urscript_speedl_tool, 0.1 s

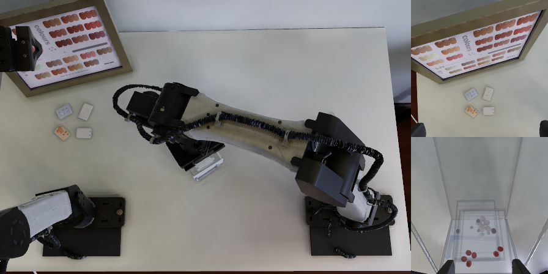R -26 764 118, 14 97 -18, 84 -3 54, 47. L -352 556 273, 2 90 44, 100 -1 -3, 93. Camera 851, -2 98 20, 100 3 0

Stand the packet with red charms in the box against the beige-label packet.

speedl(in_tool([0.000, 0.000, 0.000, 0.02, 0.03, 0.02]), a=5) # right
rq_move(145) # right
speedl(in_tool([0.000, 0.000, 0.000, 0.00, 0.00, 0.00]), a=5) # left
rq_move(1) # left
